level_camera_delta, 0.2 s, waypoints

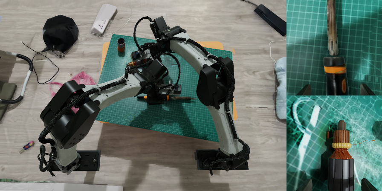R 5 687 414, -56 83 1, -34 -25 91, 61. L 96 686 225, 52 85 -1, -6 2 -100, 61. Camera 729, 1 95 32, 100 -1 0

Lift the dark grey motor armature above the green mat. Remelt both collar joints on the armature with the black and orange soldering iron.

R493513505501503500499 L499517499499496502499
